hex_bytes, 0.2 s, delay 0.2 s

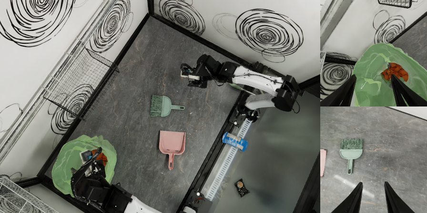R 160 1080 358, -56 82 5, 10 1 100, 46. L -309 905 -60, -68 57 46, 73 53 42, 75. Camera 1224, 0 98 20, 100 0 0

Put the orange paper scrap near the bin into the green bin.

8008008008008008007F68018FA74377E7737682BD
